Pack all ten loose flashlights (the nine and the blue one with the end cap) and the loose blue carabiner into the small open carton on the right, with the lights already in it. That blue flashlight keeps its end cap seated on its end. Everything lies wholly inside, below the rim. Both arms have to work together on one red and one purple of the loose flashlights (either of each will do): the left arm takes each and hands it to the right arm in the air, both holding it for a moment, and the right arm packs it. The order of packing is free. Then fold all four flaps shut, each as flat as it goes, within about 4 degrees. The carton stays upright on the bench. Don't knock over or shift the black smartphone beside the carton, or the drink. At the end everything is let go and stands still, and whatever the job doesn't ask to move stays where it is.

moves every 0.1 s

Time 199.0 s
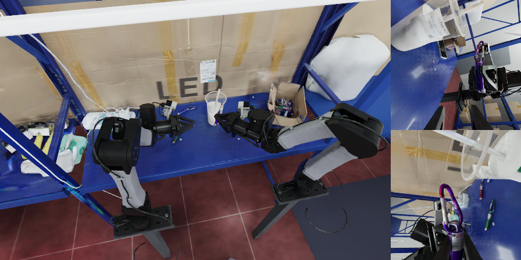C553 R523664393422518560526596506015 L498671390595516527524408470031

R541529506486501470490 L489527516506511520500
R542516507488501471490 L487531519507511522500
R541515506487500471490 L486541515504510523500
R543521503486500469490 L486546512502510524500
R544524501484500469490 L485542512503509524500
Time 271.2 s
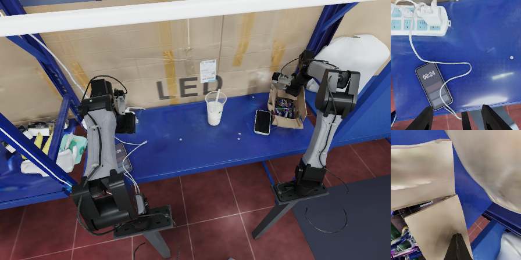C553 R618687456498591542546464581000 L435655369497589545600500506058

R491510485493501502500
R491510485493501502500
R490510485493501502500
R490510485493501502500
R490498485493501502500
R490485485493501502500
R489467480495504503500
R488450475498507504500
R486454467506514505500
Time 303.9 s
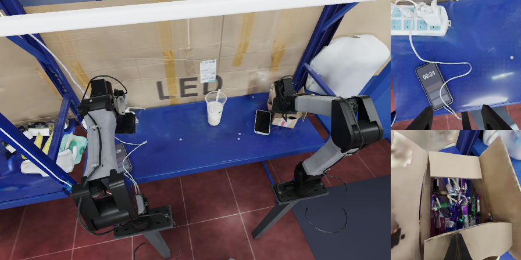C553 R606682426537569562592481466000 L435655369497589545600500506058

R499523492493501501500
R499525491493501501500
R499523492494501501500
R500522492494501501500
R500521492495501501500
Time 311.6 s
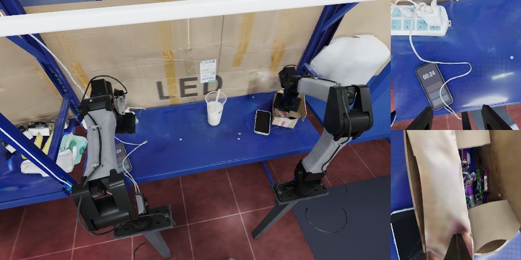C553 R606686423522591535589495455000 L435655369497589545600500506058

R497509502503499505500
R497509502503499505500
R497509502502499504500
R497509501502499504500
R497508501502499504500
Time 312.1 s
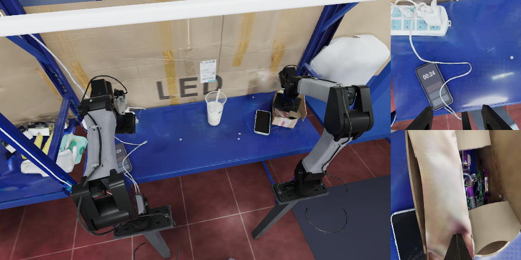C553 R606686424522590536589496455000 L435655369497589545600500506059

R497508501502499504500
R497508501501499504500
R497508500501499504500
R497508500501499504500
R498497500501499504500
R498485500500499504500
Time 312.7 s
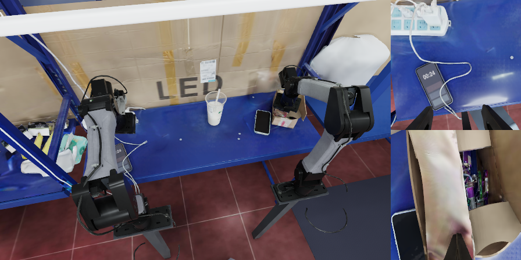C553 R605686424522590537589497455000 L435655369497589545600500506059

R498462500500499504500
R498440501501499504500
R515436502503494503500
R531446496502489502500
R544469490500486501500
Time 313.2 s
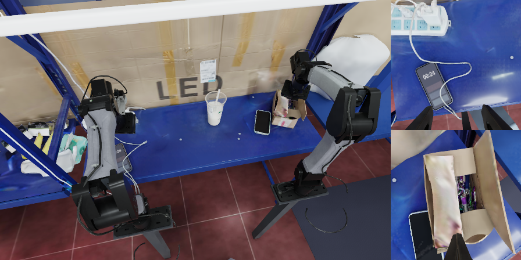C553 R611669426518590539591499458000 L435655369497589545600500506059

R543485492500482501500
R538492497501478501500
R522492500503481502500
R522493503505480501500
R524495506506480501500
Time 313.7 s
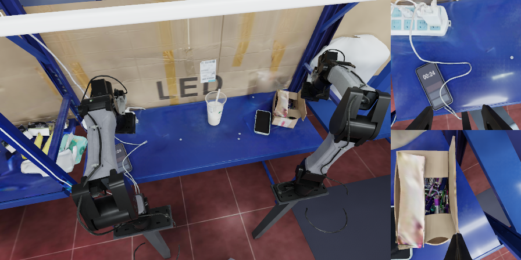C553 R627669423511592538597499474000 L435655369497589545600500506059

R529496507506481501500
R521506509506485501500
R508514513507487501500
R499512515507490501500
R497515513506494501500
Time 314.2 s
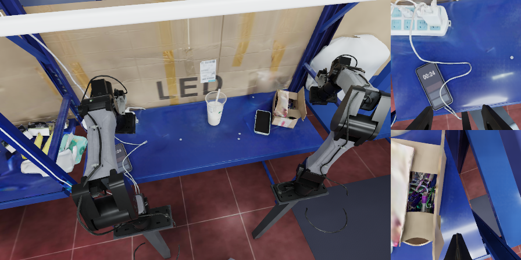C553 R634673422506592539599499486000 L435655369497589545600500506059

R498513513506496501500
R498514512506497501500
R498512511506498502500
R498510512506498502500
R498508512506498501500
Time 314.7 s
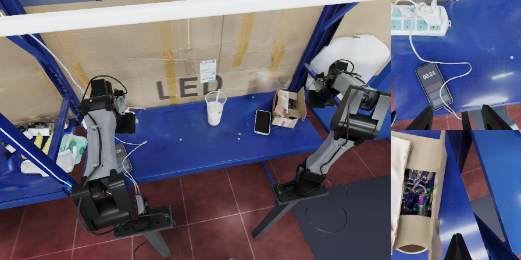C553 R634678422506591540599499488000 L435655369497589545600500506059

R498508512505498501500
R498509510505499501500
R499508510505499501500
R498506509505499501500
R498502510505499501500
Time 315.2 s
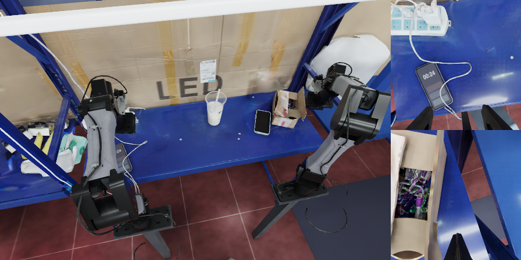C553 R634681423506591541599499487000 L435655369497589545600500506059

R499501510505499501500
R498501509504499502500
R498501509504499502500
R498501508504499502500
R498500507504499502500
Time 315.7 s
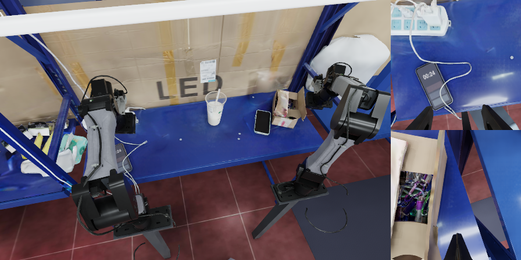C553 R634681424505590542599500488000 L435655369497589545600500506059

R498500505503499501500
R499500503
hold
hold
hold
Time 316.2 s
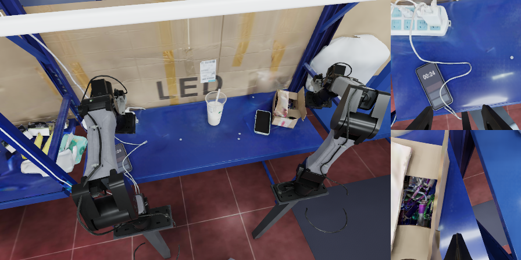C553 R633681425504589545599501489000 L435655369497589545600500506059

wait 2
R491500501
R483500504
R473500507498502500500
R469499509498504500500
R480499506498506500500
R485502505496509499500
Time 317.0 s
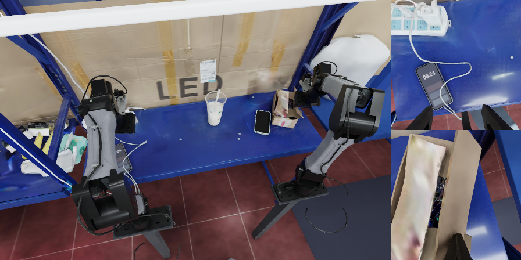C553 R622682428501590543600503492000 L435655369497589545600500506059

R489503505494511499500
R490502505494510499500
R491501503494510499500
R496501499494510499500
R497501498494509498500
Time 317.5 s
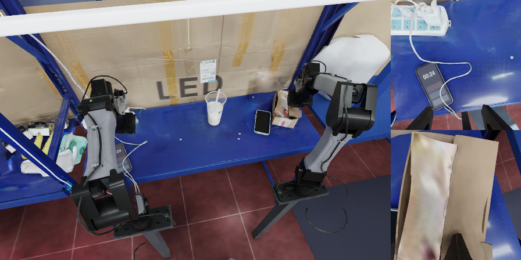C553 R616685430503592539599503485000 L435655369497589545600500506059

R498501498495508498500
R500501497496506498500
R502504495496505498500
R502507494496504499500
R502510494496503498500
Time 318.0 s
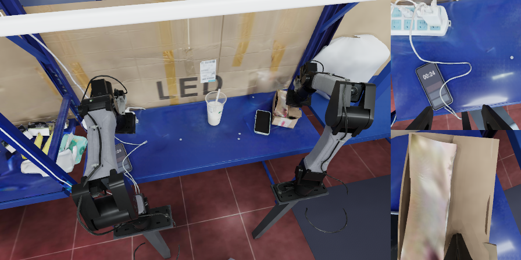C553 R616686430504592538598503481000 L435655369497589545600500506059

R501510494496503498500
R502510494496503498500
R502509494496503498500
R501509494496502498500
R502509494496502498500
R501510494496502498500
R501510494496502499500
R502509494496502499500
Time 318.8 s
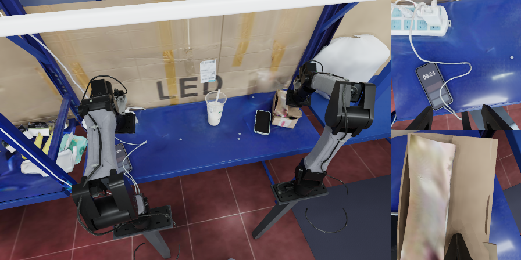C553 R616686430506592538598502480000 L435655369497589545600500506059

R501509494496502499500
R501509494496501499500
R501496494496501499514
R502483494496501499507
R494461490498502499520
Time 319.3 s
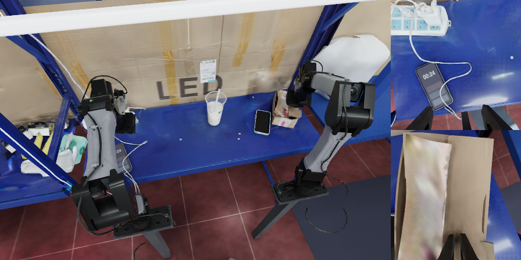C553 R616685430507593536598500479011 L435655369497589545600500506059

R485439489502502500514
R472430484509504498537
R466427476515507496527
R471438475514508496525
R482455477511509497512
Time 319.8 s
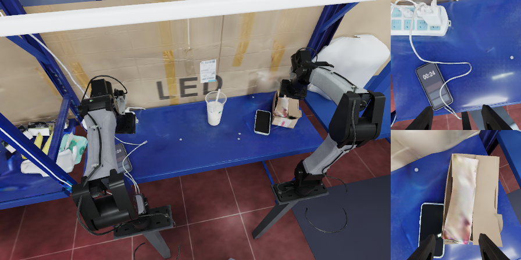C553 R602665427508588548598502479056 L435655369497589545600500506059

R498478482505509498506
R506489486501508498500
R507489489501505498500
R506486491502504498500
R505485492502502498500
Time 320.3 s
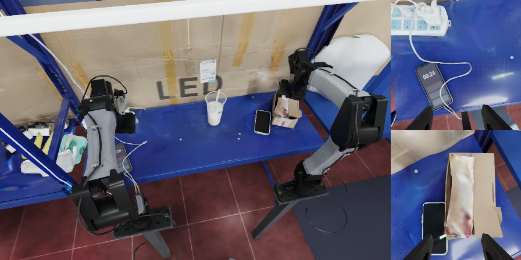C553 R602664424512587547596501473060 L435655369497589545600500506059

R505485492502502498500
R504486493
R503489496
R501493499
R500496501
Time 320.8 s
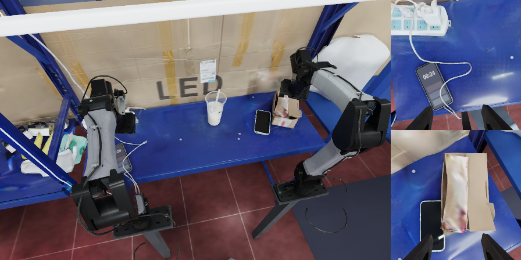C553 R603662422514587548596500472060 L435655369497589545600500506059

R499497502
R499496503
R499496503
R500497503
R500499502
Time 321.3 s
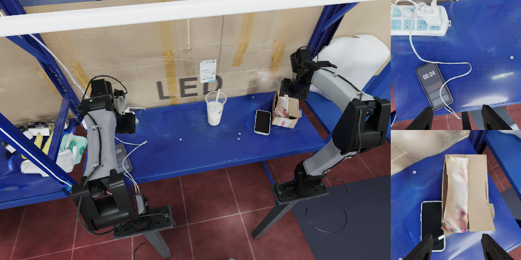C553 R603661422514586549596500472060 L435655369497589545600500506059

hold
hold
hold
hold
hold
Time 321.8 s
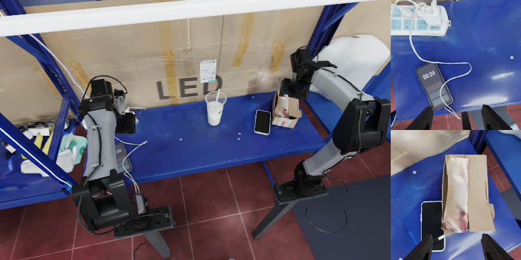C553 R603661422514586549596500472060 L435655369497589545600500506059

hold
hold
hold
hold
hold
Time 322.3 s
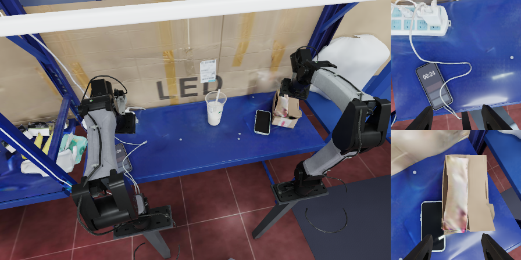C553 R603661422514586549596500472060 L435655369497589545600500506059

done
